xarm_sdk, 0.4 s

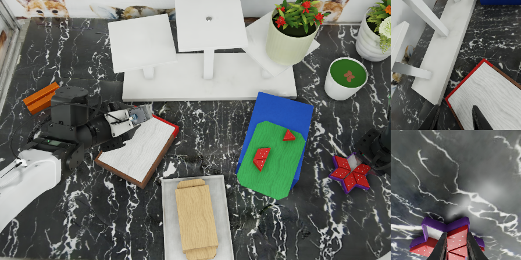R 293 -387 26, -1 0 -100, -75 -67 1, 24. L 372 163 108, 61 -52 -59, -79 -34 -51, 39. Camera -17 6 836, 44 1 -90, 2 -100 -1
right.set_servo_cartesian([293.0, -387.1, 26.0, 179.5, 0.2, -48.3])
right.set_gripper_position(227)
left.set_servo_cartesian([372.4, 163.1, 108.5, -139.4, -38.6, -94.6])
left.set_gripper_position(367)

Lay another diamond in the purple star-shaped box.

right.set_servo_cartesian([294.1, -387.3, 27.0, 179.5, 0.1, -48.3])
right.set_gripper_position(357)
left.set_servo_cartesian([372.4, 162.9, 108.5, -139.5, -38.6, -94.6])
left.set_gripper_position(370)
